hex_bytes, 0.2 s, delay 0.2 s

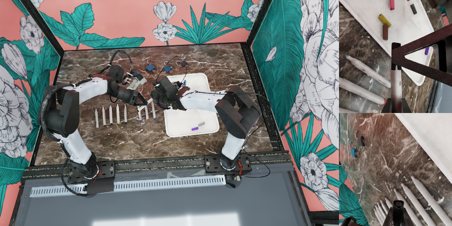R -84 799 509, -48 72 50, 50 70 -51, 11. L -133 798 475, 78 62 -6, 52 -70 -50, 11. Camera 888, -2 88 47, 100 2 0

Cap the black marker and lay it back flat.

7F67F680D80A7F07FCB608097E87FF82580580BFFF
